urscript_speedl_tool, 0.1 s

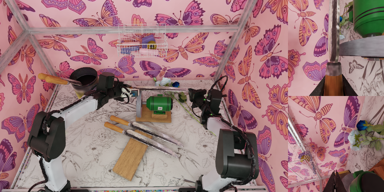R 242 672 588, -31 22 92, 0 97 -23, 2. L -83 679 607, 59 50 64, -1 79 -61, 25. Camera 882, -1 77 63, 100 1 0

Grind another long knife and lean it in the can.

speedl(in_tool([0.001, -0.004, -0.003, 0.00, 0.00, 0.00]), a=5) # right
rq_move(255) # right
speedl(in_tool([0.003, -0.002, -0.001, 0.00, 0.00, 0.00]), a=5) # left
rq_move(255) # left
